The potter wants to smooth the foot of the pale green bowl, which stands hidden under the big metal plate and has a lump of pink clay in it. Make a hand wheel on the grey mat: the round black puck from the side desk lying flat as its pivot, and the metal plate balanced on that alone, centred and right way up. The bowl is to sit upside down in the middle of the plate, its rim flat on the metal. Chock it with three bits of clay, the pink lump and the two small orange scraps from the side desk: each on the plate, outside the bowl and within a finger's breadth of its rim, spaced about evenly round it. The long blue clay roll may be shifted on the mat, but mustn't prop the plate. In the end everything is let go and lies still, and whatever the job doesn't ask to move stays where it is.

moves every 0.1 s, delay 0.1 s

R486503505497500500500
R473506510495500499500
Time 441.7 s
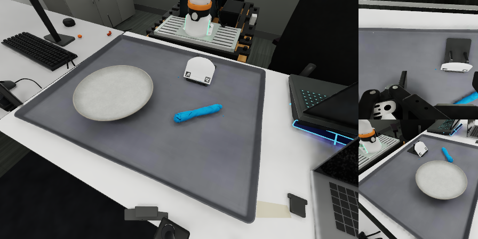C556 R516516413487599505590514459088e553459526

R460509515492500499500
R464507514492499500500
R462508516491499501500
R459508517491499502500
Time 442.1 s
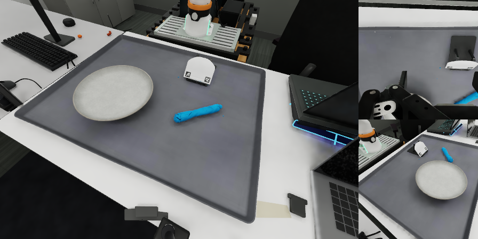C556 R508518416490599501590510458088e552461529

R454509519490499502500
R462508516491499502500
R462508516491499502500
R460509517491499502500
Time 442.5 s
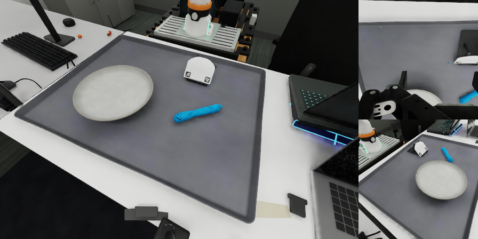C556 R497520420490599494590506457088e553465533

R455510519490499502500
R464508516492499502500
R463509517492499502500
R462510517492500503500
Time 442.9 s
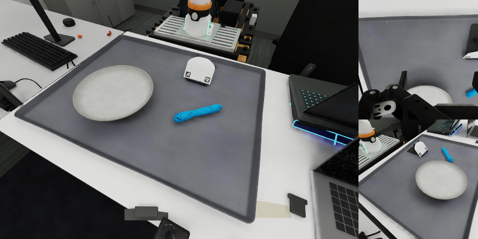C556 R486523424491599486590502456088e555467536

R456512519491500503500
R465510516493500502500
R464511517493500502500
R462511517493500502500
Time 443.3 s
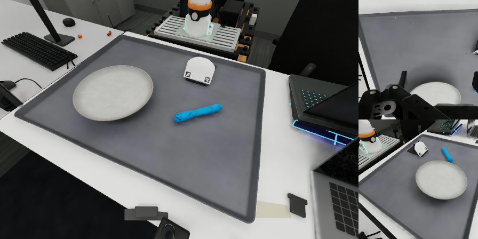C556 R475526429491597479589499455088e556469537

R457513519493501503500
R465511516494500502500
R464513517495501502500
R461514517495501502500
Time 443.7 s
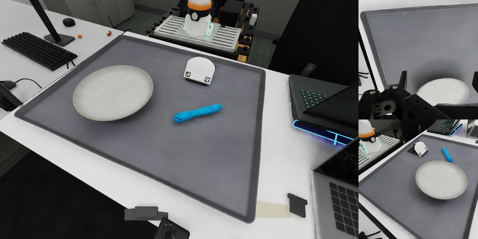C556 R465529434491596473589496454088e556469537

R455517520495502502500
R464514517496501502500
R463515518497501502500
R461516518497502502500
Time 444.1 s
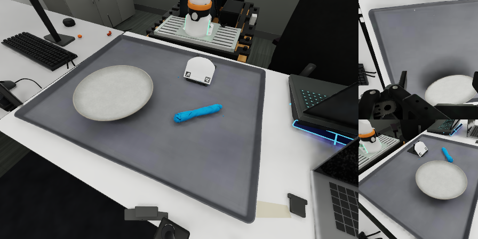C556 R457533438490594469588493452088e555468536

R455517521496502502500
R462514518497502502500
R461514520498502502500
R459515521498503502500
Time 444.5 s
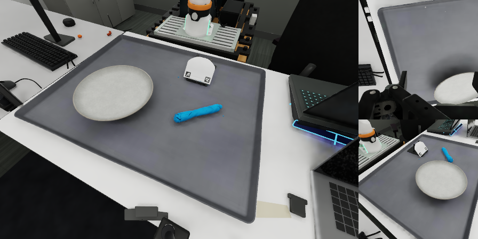C556 R447537442490593464586490450088e552465534

R454517524498503503500
R462514520499502502500
R461515520499502502500
R460516519499502502500e473488493
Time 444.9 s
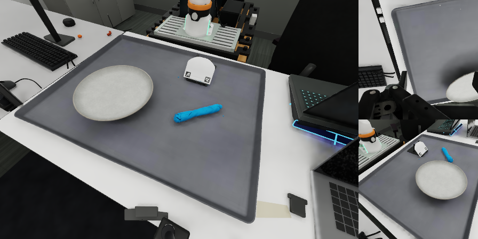C556 R437542448488591461584489447088e547462532

R456518520498503502500
R464515515
R463516516499502502500
R461517517499502502500
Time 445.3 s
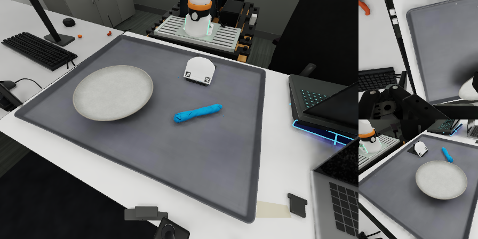C556 R428547453487590459582487444088e541459531

R457519520499503502500
R464515516
R463516516499503501500
R461516516498504501500
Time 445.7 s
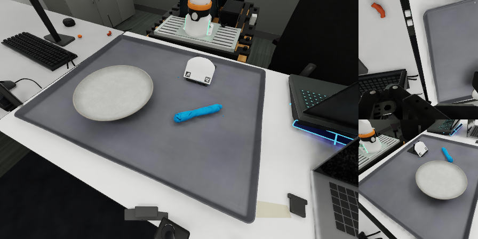C556 R418553459485590459580486441088e532458529

R457519518498504501500
R464515515499503502500
R463515515500503502500
R460515516500504502500
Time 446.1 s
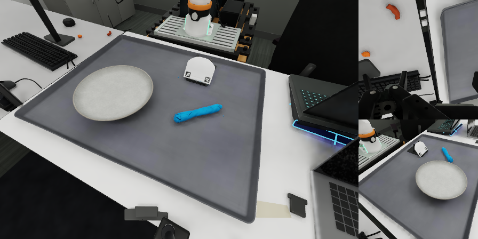C556 R410558463483589457577485439088e524457528

R456518519499505502500
R464514516500504502500
R463514516500504502500
R461514517500504503500
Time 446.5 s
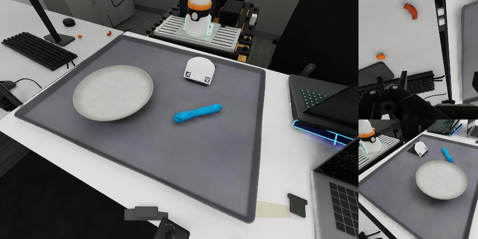C556 R400564469481589458574484435088e514457527

R456517520500505503500
R464513516500504502500
R463513516500504502500
R460512516500505503500
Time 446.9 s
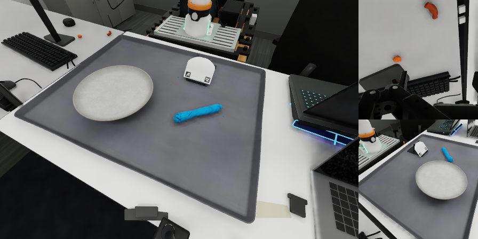C556 R391569473479589459571485431088e507459526

R455515518500506503500
R464512514500505503500
R462513513499505503500
R460514513499506503500
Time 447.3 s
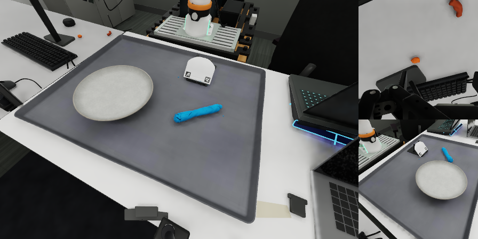C556 R381574479475589462567487427088e498462525

R454518516499507503500
R462515512499506502500
R460516512499506502500
R457517514500507503500
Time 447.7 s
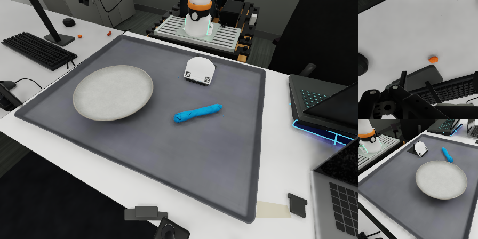C556 R373578484473589463564488424088e492466525

R452519517501508503500
R460516513500507503500
R459517513500507503500
R456518515501508503500
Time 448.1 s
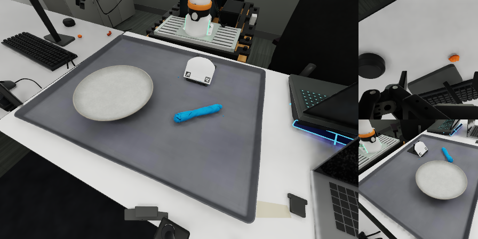C556 R362583488469589467559490420088e484471525

R451520518502509503500
R459516514502507503500
R457516514502507503500
R455517516502508504500
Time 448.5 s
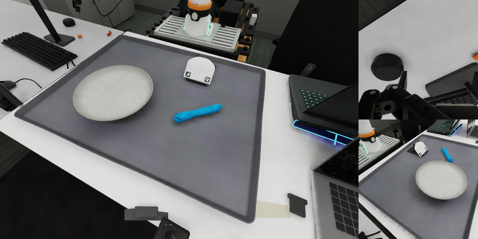C556 R353588493466589471553493416088e477477524

R452518519503508504500
R458516515502507504500
R461515513502506504500
R465513512502506503500
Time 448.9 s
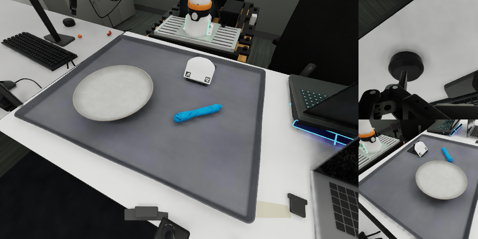C556 R343593497463589475548495412088e471483522

R467511512502506503500
R470509511502505503500
R474508510502504503500
R477506509502504503500
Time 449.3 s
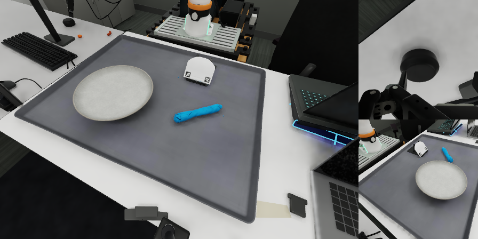C556 R338595499461589478544497410088e468487520

R479505508502504502500
R481505508502504502500
R481504507502503502500e492515499
R482505507502503502500e492516500
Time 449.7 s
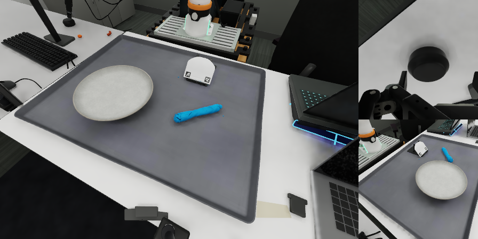C556 R334597501460589480542498409088e465490519

R485504507501502502500
R488503505
R490501503
R492500502
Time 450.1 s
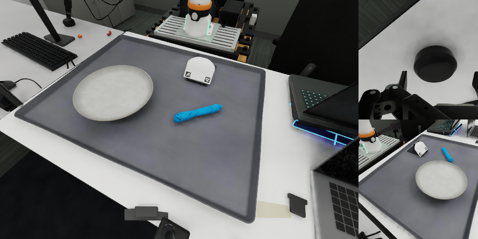C556 R332598502459589481541499409088e464493520

R493499501
R494499500
R496500500
R498501500
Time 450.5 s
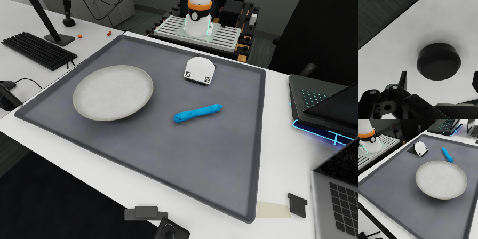C556 R330598503458589481540500409088e464494520

hold
hold
hold
hold
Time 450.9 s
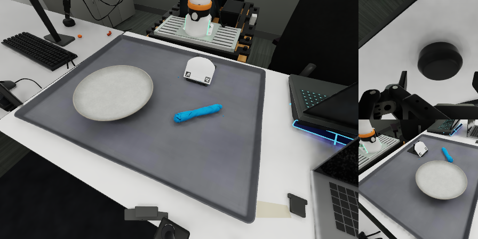C556 R330598503457589481540500408088e463495520

hold
R497506497501502499500
R494512493501504498500
R492520493501504498500
R492525495501502498500
R494520500
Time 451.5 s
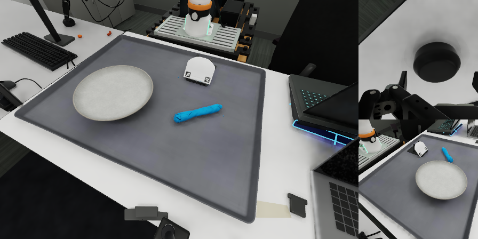C556 R329601500458589482538499407088e462496518

R495514504
R496507507502501500491
R497502506502501500491e500505504
R498500505502500500486e501504504
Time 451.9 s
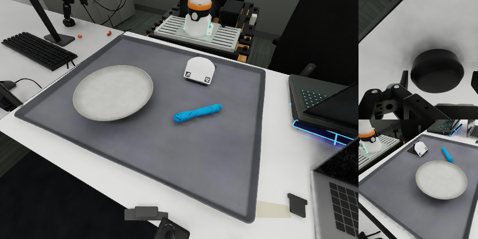C556 R328605500459589482537499407083e460500517

R499500503501500500492
R500500502499500500487
R501500501499500500492
R501500500499500500477
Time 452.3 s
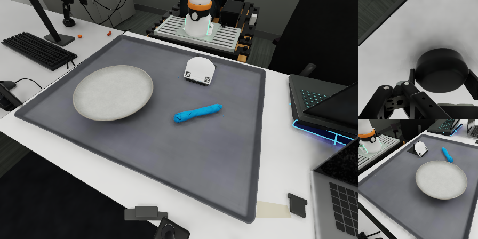C556 R327605501459590484537500407067e460500517

R501500500500500500478
R501501500500500500478
R501501500500500500478
hold
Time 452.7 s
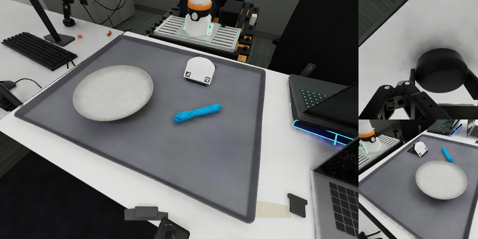C556 R327605501459590484537500407067e460500518

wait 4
R501488500
R501476500
R501463500
R502454501
R504461501
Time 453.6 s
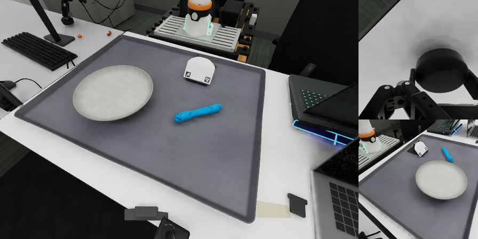C556 R326601500458589483537499407067e461499519

R506473501
R508485499
R508492498
R508494498
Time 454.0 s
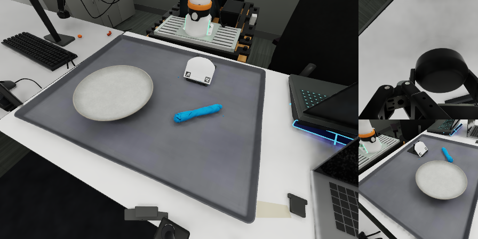C556 R326594501458589483537500407067e462496519

R507493499
R506493500
R504493500
R503495500
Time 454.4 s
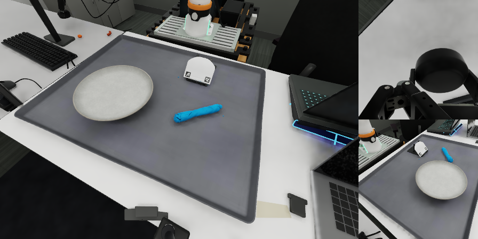C556 R327593501459590483537500407067e463494519

R502498501
hold
R500503501
R499503501
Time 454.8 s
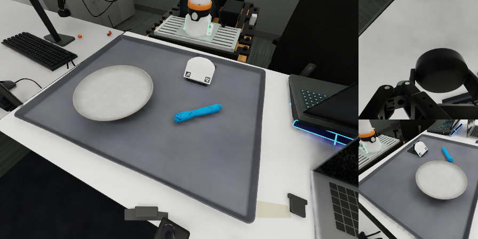C556 R328593501459590484537500407067e464493518

R498502500
R497500499
R497500498
R497500498
R497500498
R497500498
R497500499
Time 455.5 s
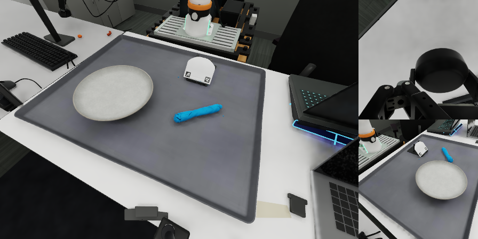C556 R328593501459590484537500407067e464493518

R497500500
R497500500
R497500501
R497500501
R498501501
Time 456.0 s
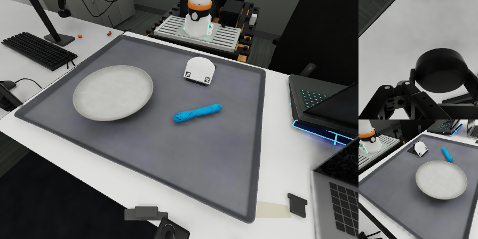C556 R328593501459590484537500407067e463493518

R498502500
R499502500
R499502500
R499502500
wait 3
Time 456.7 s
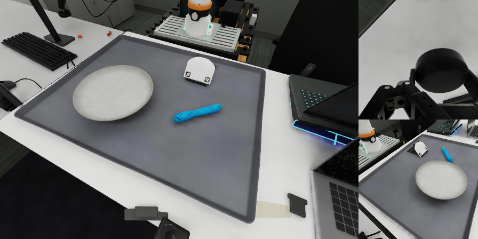C556 R328593501459590484537500407067e463493518

hold
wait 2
R512498491499499501490
R524497482
R537496474498498502490
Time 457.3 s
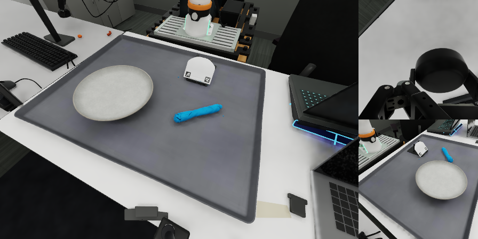C556 R328593500458589483537500407067e463493518

R537495478
R545491479498500500490
R550489480498500500490
R555488476
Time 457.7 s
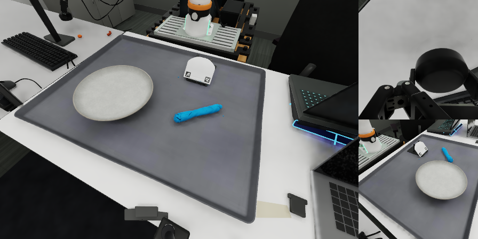C556 R334594492456588480541499409067e466488518

R549490482
R550491480499501499490e526466502
R552490478498500500490e526467501
R555491475
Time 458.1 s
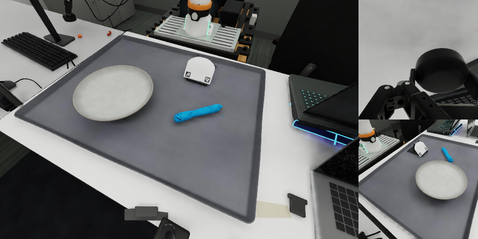C556 R344592484456587477542497409067e470481518

R548493481
R549492480500500500490
R550491477
R553491474500499500490
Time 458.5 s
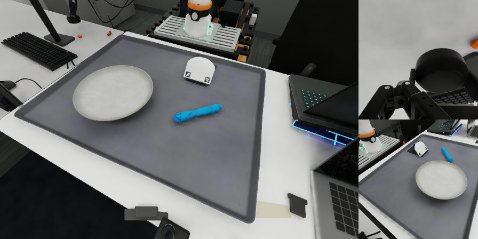C556 R352592478455586475543496410067e473476517

R546492480e522473493
R547492479
R548492478500500500490
R552493474499499500490
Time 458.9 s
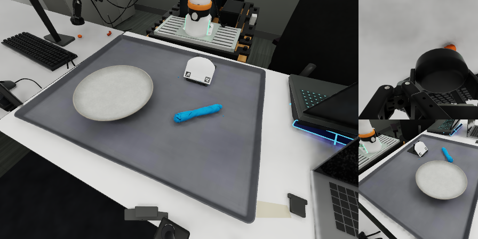C556 R361591470455585474545496411067e476471514

R545494480
R546494478
R546494476501500500490
R550494471501499500490
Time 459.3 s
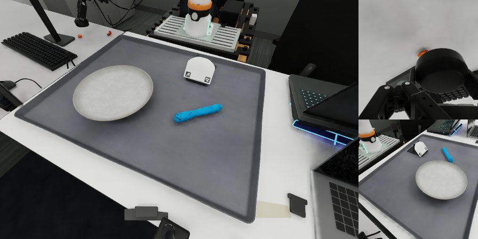C556 R370590463455585471547495412067e479467510

R543495478
R543494478
R543494479502500499490
R547495475501500499490
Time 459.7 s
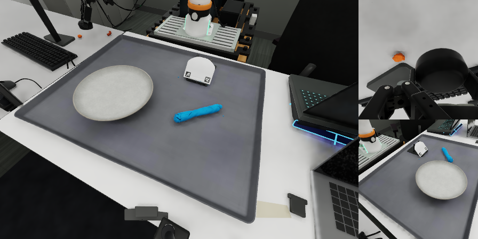C556 R379589454455584470549495413067e482462504

R541496480
R542496480501500499490
R542496479
R546496475501501500490
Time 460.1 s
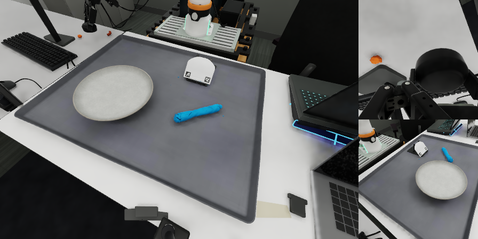C556 R387588445456584469552495415067e484459497

R539496481
R541496480502501499490
R543495480502501499490
R546496478501500499490
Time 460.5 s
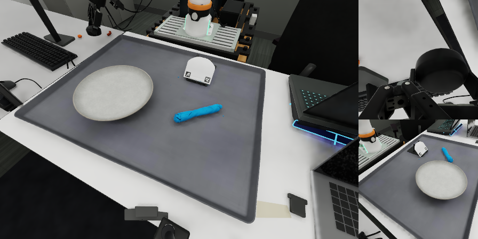C556 R396588436457584469553496416067e487456489

R540496484
R542497485501500499490
R543498485502501499490
R547500481502500499490
